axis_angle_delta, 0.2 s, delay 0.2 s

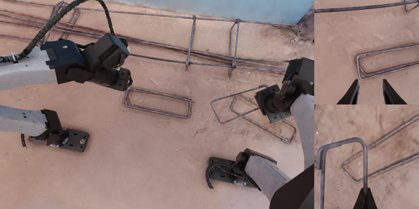R 219 -354 93, 30 -6 -95, -81 -54 -22, 5. L 202 110 137, 40 -25 -88, -18 -97 19, 39. Camera -100 -58 713, 38 7 -92, 19 -98 0

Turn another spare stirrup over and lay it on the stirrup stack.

right position: 0.6 14.6 4.4; rotation: 0.99 0.12 -0.07 37.2; gripper: 0.0
left position: 0.2 -3.6 6.8; rotation: -0.54 -0.59 -0.60 35.3; gripper: 4.0
